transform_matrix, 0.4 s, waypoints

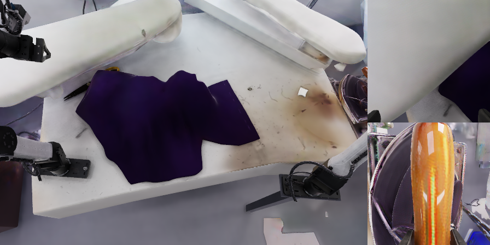R 397 -736 122, 29 -16 -94, 25 -94 23, 35. L 281 500 320, 48 0 -88, -2 -100 -2, 94. Camera -187 -3 899, 42 2 -91, 8 -100 1
right matrix: 0.926 0.246 0.287 0.397 0.299 -0.941 -0.158 -0.736 0.232 0.232 -0.945 0.122; gripper: 0.035
left matrix: 0.879 -0.024 0.476 0.281 -0.029 -1.000 0.003 0.500 0.476 -0.017 -0.879 0.320; gripper: 0.094

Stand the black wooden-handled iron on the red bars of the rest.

right matrix: 0.940 0.247 0.235 0.391 0.288 -0.944 -0.163 -0.739 0.181 0.221 -0.958 0.110; gripper: 0.062
left matrix: 0.879 -0.024 0.477 0.281 -0.029 -1.000 0.003 0.500 0.477 -0.016 -0.879 0.320
